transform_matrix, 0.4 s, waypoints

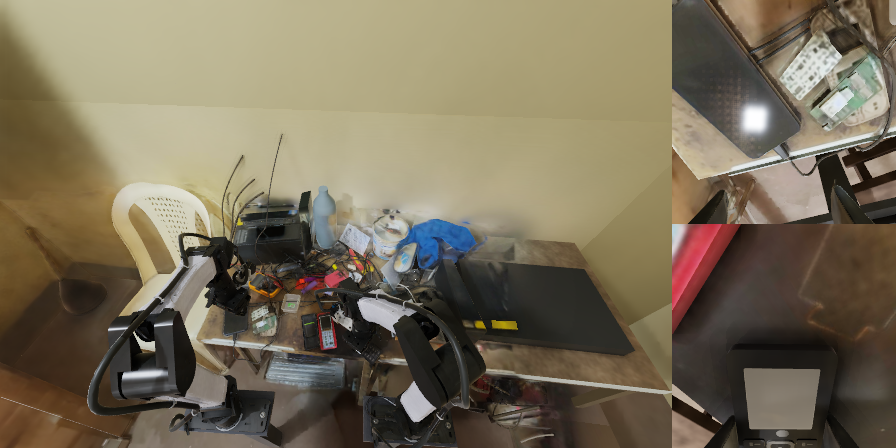R 191 -109 15, -4 -1 -100, 79 -61 -3, 47. L 240 266 110, -1 0 -100, -35 -94 0, 58. Camera -109 -62 845, 69 5 -72, 5 -100 -2
right matrix: 0.608 0.793 -0.036 0.191 0.794 -0.608 -0.006 -0.109 -0.027 -0.025 -0.999 0.015; gripper: 0.047
left matrix: 0.935 -0.354 -0.014 0.240 -0.354 -0.935 0.002 0.266 -0.014 0.004 -1.000 0.110; gripper: 0.058

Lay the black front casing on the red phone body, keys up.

right matrix: 0.703 0.711 0.025 0.211 0.711 -0.704 0.013 -0.096 0.027 0.009 -1.000 0.088; gripper: 0.040
left matrix: 0.935 -0.355 -0.014 0.240 -0.355 -0.935 0.003 0.266 -0.014 0.002 -1.000 0.110
